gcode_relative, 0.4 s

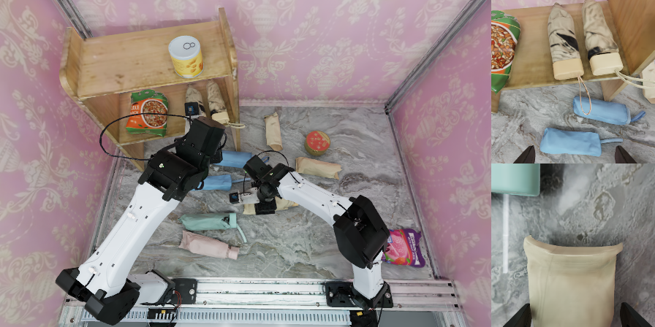R 286 6 32, -1 18 -98, 99 15 2, 69. L 369 175 314, 73 10 -67, 13 -99 -1, 62. Camera 29 52 894, 43 0 -90, 1 -100 0

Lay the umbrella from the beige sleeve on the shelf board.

T1 G91 G1 X-1.2 Y-1.1 Z1.0 A0.0 B0.4 C-0.1 S25.9
T2 G91 G1 X0.0 Y0.0 Z0.0 A0.0 B0.0 C0.0 S61.8
